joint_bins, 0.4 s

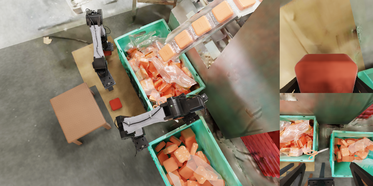R joints -13 77 99 -84 -4 -11, 277 -275 653, 48 -1 -88, -1 -100 1, 92. L joints 68 154 59 9 0 1, 117 519 85, 3 7 -100, 91 -42 0, 87. Camera -36 -352 1662, 13 25 -96, 88 -48 0

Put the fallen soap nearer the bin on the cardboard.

128 128 128 128 128 128 255 128 150 142 135 128 126 127
